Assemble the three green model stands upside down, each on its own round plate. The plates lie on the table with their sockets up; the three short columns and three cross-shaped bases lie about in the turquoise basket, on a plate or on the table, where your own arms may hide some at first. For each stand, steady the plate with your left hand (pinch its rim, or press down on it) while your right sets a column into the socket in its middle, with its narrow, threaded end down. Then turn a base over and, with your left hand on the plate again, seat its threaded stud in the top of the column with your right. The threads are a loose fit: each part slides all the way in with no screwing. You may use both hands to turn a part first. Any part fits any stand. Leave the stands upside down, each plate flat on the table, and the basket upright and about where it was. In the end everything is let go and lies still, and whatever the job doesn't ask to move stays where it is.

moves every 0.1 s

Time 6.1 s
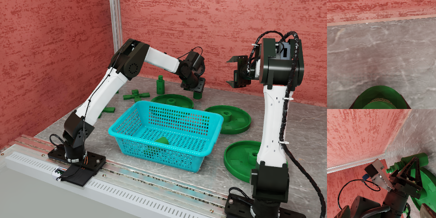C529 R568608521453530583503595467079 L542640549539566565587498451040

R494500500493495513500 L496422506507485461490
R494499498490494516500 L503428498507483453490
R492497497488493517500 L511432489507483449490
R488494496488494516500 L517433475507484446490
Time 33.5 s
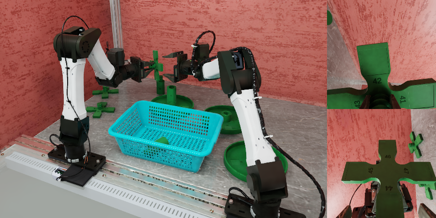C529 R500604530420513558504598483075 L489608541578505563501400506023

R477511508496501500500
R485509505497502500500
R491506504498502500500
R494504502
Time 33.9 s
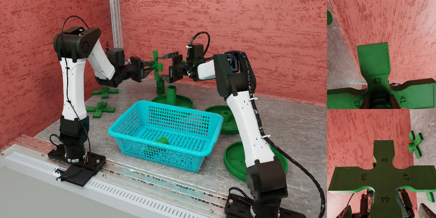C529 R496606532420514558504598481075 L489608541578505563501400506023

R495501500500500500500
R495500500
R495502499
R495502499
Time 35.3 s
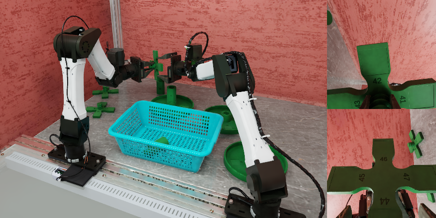C529 R495606532420514558504598481075 L489608541578505563501400506023

R501500501500501500460
R501500501500501500460
R500500500500500500460
R500499499500500500463
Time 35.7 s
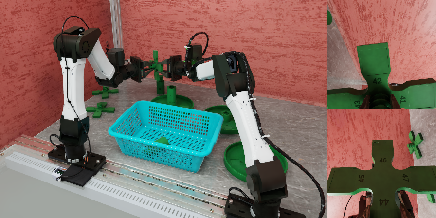C529 R495606532420514558504598481033 L489608541577504563501400506023

R500499499500500500468
R500499499500500500468
R500499499500500500468
hold
L500500500500500501539
L499500499500500501539
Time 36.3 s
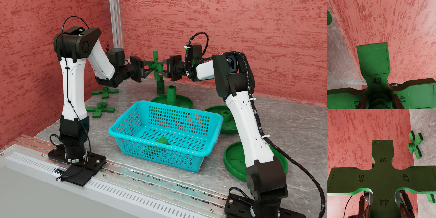C529 R495606532420514558504598481032 L489607541577504563501400506044

L499500499500500501531
L499502499
L499505498
L498505498
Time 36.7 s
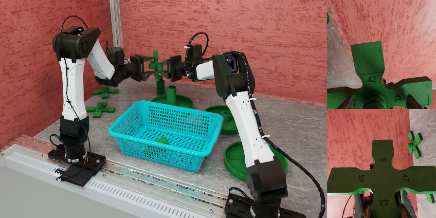C529 R495607532420515558504598481032 L489607540577504563501400505060

L493504494
R499497499 L488502490
R500497500 L480501485
R500497500 L474500482
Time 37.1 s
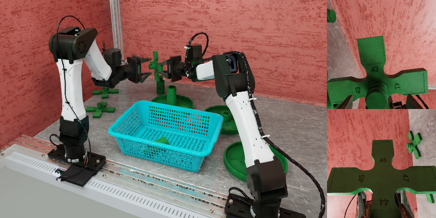C529 R495607532420515558504598481032 L485607537577505564501400506060

R503497500503501496490 L474503483497502505500
R507497501506502491490 L477506486495505511500
R511498500511504480490 L487521488490509518500
R514496498516505471490 L495539488485512524500
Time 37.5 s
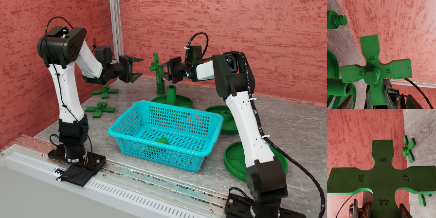C529 R496610533423521561514598484032 L477607532577514562511401509060

R518493494519504461490 L511563492483514525460
R521489490522502455490 L520581494482515524460
R523488486521499451490 L527589491481516524466
R526492484520496448490 L530589487481518525487
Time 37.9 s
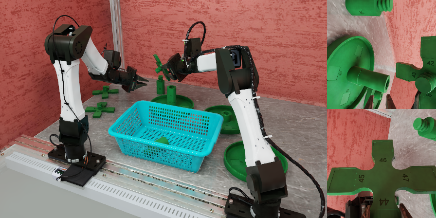C529 R501609530436537567551586501032 L483627531578542546536409522011

R527497482516493446490 L525569486484519524494
R528500481514491445490 L520555488487519522500
R526500482511488445490 L513547488487517520500
R524496482510485446490 L508545485486516518500
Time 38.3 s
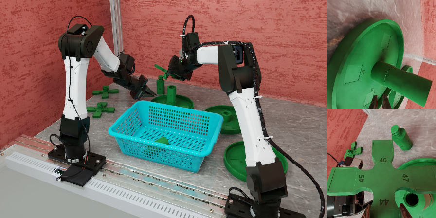C529 R508613526454558567585550516032 L491641529575560527556420522007

R519496485508484451490 L503542484486514516500
R517501487506483455490 L501539484487513513500
R513510489503486465490 L500534487489510510500
R511518492501489473490 L500531489491507507500
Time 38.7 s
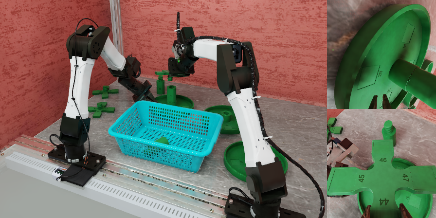C529 R511613522469568566594512532032 L493648527571570513567428521007

R509518495500494483490 L497529487491504506500
R506514498499496490490 L495528486491502506500
R504512498498498494490 L492530485490500507500
R502508499499499496490 L490533483488500508500
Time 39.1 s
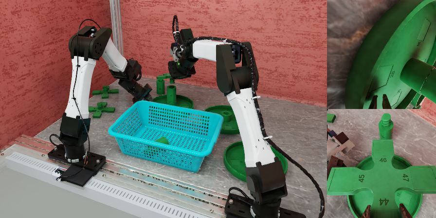C529 R513615522473570566593502536032 L492652525569572510569431521007

R502507499498499497490 L491531483489500507500
R501507499 L491531484489499507500
R501507499 L491530484488499507500
R500505500 L491530484488499507500
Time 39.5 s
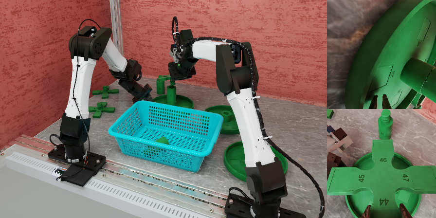C529 R513617521474572565593501537032 L492652525569572510569431521007

R500502501 L492530483488499507500
R500498502 L491530484488499507500
R500495502 L491528485489499507500
R500495502 L490527485489499507500
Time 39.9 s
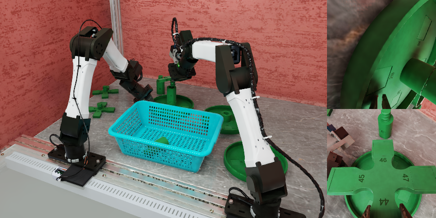C529 R513617521474572564593501537032 L493652525569571509569431520006

R500498501 L490526484490499507500
L488526484490498507500
L488525484490498507500
L488525484490498507500
R499503501 L488525484490498507500
R497506502 L488525484490498507500
R497513502 L488526484490498507500
R497519501 L488525484490498507500
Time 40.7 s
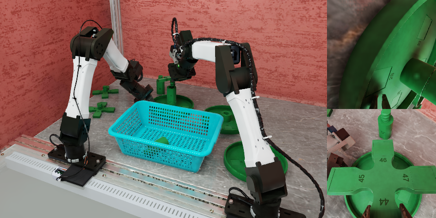C529 R513618522474572564593500537032 L494652525569571508569431520006

R498524499498500500490 L488525484490498507500
R499526497497500499490 L488525484490498507500
R500524496496500499490 L488525484490498507500
R500526495495500498490 L488525484490498507500
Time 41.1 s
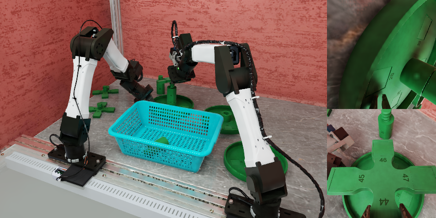C529 R512620522474571565593500537032 L494652525569571508569430520006

R500526495494500498490 L488525484490498507500
R500526495494500498490 L488525484490498507500
R500527496494501498490 L488525484490498507500
R500527497494500498490 L488525484490498507500
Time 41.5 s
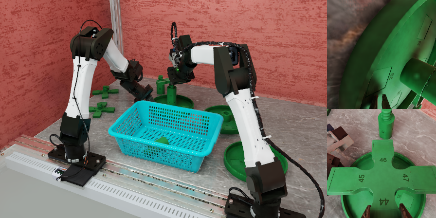C529 R512622523474571565593500537032 L494652525569571508569430520006

R500525498496500499490 L488525484490498507500
R500522497497500499490 L488525485490498507500
R501524496501500501490 L488525484490498507500
R502526494504500502490 L488525484490498507500
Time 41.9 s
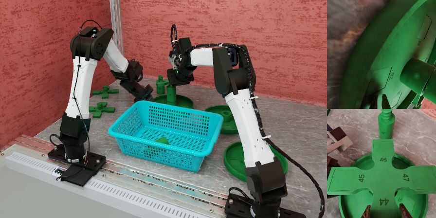C529 R512625524473569567593500537033 L494652525569571508569430520006

R503525491506501503490 L488525484490498507500
R504518489508501503490 L488525484490498507500
R504520489507500503490 L488525484490498507500
R504522488507500503490 L488525484490498507500
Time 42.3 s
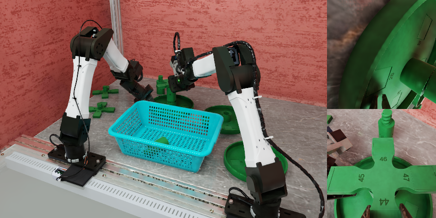C529 R512627523470559575593500537033 L494652525569571508569430520006

R504524488505500503490 L488525484490498507500
R504526489504500503490 L488525484490498507500
R504529489500500501490 L488525484490498507500
R504531488496500499490 L488525484490498507500
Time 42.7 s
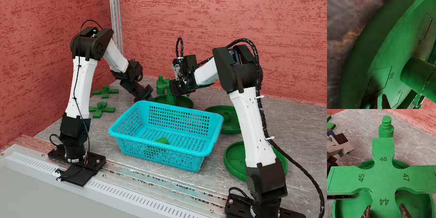C529 R512628522468550580593500537033 L494653525569571509569430520006

R505538486491500498490 L488525484490498507500
R506544484488500497490 L488525484490498507500
R506544484488500497490 L488525484490498507500
R506544484488500496490 L488525484490498507500
R505544484488500496490 L488525484489498507500
R506544484488501497490 L488525484489498507500
R506544484488501497490 L488525484489498507500
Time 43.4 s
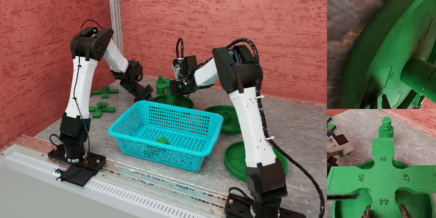C529 R512628522468549581593499537033 L494653525569571509569430520006

R506544484488500497490 L488525484490498507500
R506544484488500496490 L488525484490498507500
R506544484488500496490 L488525484489498507500
R505520491494500498490 L491519488492498505500
R504496499500500501490 L494513492495499504500
R504496498500500501536 L497504496497499502500
R503496497500500500536 L500496500500500500500
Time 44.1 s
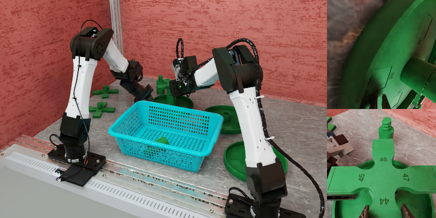C529 R512628522468549581593499537051 L494653525569571509569430520006

R503495496500500500531 L499489500
R504494494 L499481500
R505489490 L497473499
R507484485 L496464500
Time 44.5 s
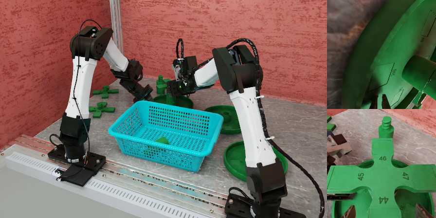C529 R513629522468550581593499537067 L492652524567574506571433523006

R510475478 L495456502
R512464473 L494449506504500498500
R515458471499501510500 L482455518515505500500
R518458471495503519500 L471466526524511503500
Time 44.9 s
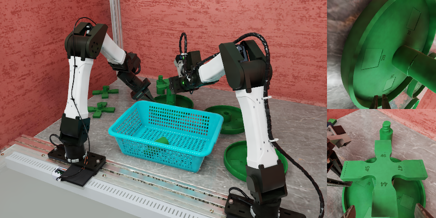C529 R515620515467549581593502537067 L489644525566575507573434519006

R523465476489505531511 L462480537534518508540
R527472481484506540511 L460488544541524512540
R529478484480505546506 L473486553546529516540
R528479484478504549500 L486485560547532519530
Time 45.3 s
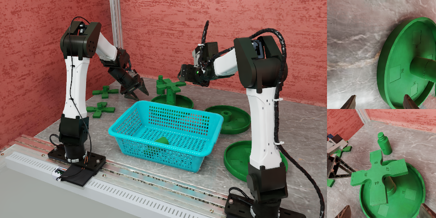C529 R526611513457544579588538527077 L477643535558579520581444484062

R521478486477502549500 L508482567547533521521
R515475488477500548500 L522480570546532523507
R507478494479499543500 L534476566542528521500
R502479500482498538500 L542473559538525519500
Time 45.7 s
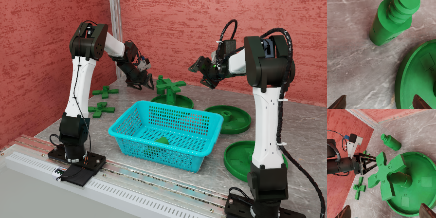C529 R533606512443538573564576510077 L483641553549580534579476443075

R500483500487497528500 L536477547530519514500
R501493498489497521500 L527483538523513510500
R501499495492497513500 L515488526515507506500
R501498497496498508500 L507489519511503502500
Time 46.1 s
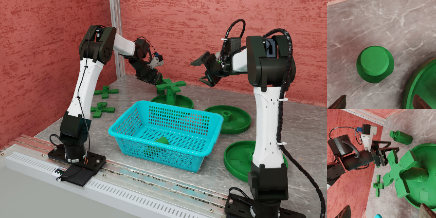C529 R533604512436534569549587502077 L490640561544580541571497430075

R501497498498498505500 L505486514508502499500
R501498499499499503500 L506484513507502498500
R502498499 L507484512507502497500
R502498500 L507484512507501497500
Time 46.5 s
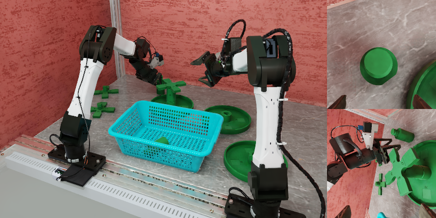C529 R533603512434533568546589501077 L490639563543579543571500429075

R502498500 L506486510506501497500
L505490507504501497500
L503493504502501498500
L503496502
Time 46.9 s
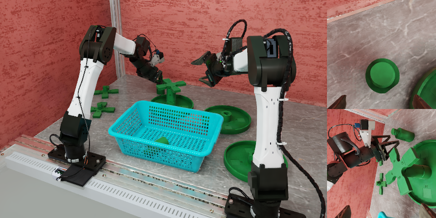C529 R534603512434533567546589501077 L491637565545577546570502429075

L502498500
L501500498
L500503498
L500503497
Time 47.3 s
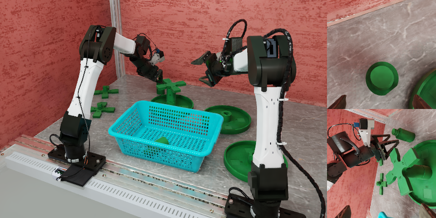C529 R534603512434533568545589502077 L492636565546576546570501429075

L499503498
L499503498
L499503498
L499503498
L499503498
L499503498
L499503498
L499503499
L499503499
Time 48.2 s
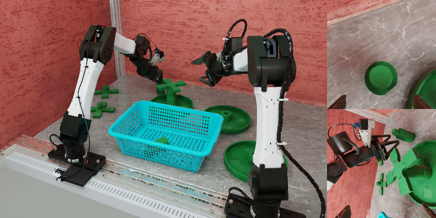C529 R534603512434533568545589502077 L492636565546576546570501428075

L499502499
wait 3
L505507505501499499500
L510514510
L514520515
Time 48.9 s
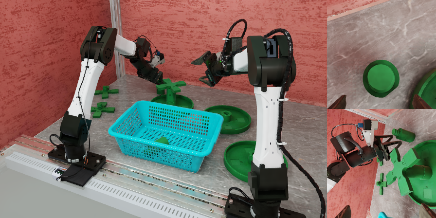C529 R534603512434533568545589502077 L492640565545577544570500428075

L517519520502498498500
L517508520504498498500
L516498519506498497500
L512491516506498498500
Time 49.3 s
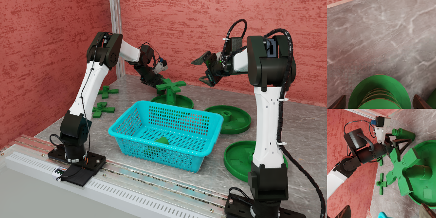C529 R534603512434533568545589502077 L495648568545579542570499428075

L509490514506498498500
L506490512505498498500
L505492510504498499500
L504492509504498499485
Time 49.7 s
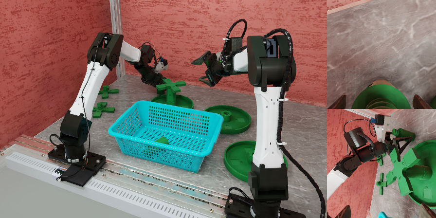C529 R534603512434533568545589502077 L496648569546577544570499428073

L504491508504498499485
L504491508504498499492
L504491508504498499500
L504492507503498499500
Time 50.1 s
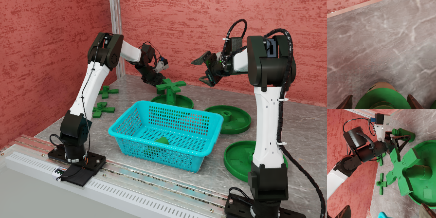C529 R534603512434533568545589502077 L497647570545577546571500429061

L503494505503499499500
L502497503501499499460
L500501501500500500460
L499502499499500500460
